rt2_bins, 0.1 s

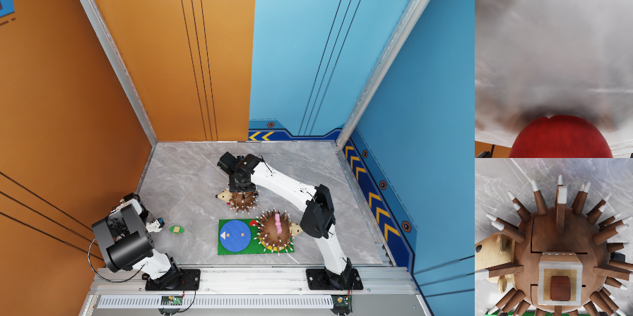R 326 43 155, 34 2 -94, 6 -100 0, 55. L 124 493 29, -33 36 -87, -74 -67 0, 90. Camera -124 56 884, 65 0 -76, 0 -100 -1

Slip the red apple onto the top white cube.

0 128 128 128 128 128 128 107 128 128 128 128 128 128 16
